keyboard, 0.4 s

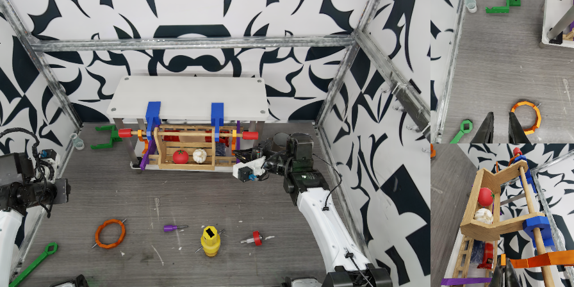R 58 587 445, -85 23 47, 2 -88 47, 4. L -451 665 375, -6 82 57, 100 1 10, 18. Camera 889, 0 77 63, 100 1 0

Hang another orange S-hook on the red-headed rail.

R> d1 w1 e1 l1 x4 L> x1
